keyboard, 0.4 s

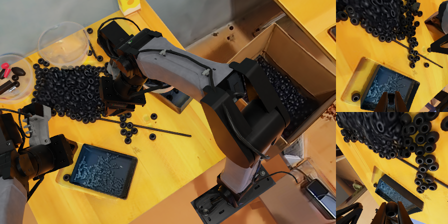R -140 703 274, -47 85 -24, 86 50 10, 17. L -226 693 180, 29 84 46, 89 -41 18, 12. Camera 810, 0 93 36, 100 0 0

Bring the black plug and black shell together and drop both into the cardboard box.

R> d5 r12 w2 k1 q6 j8 x3 L> d14 r7 w13 i10 e13 j2 x3
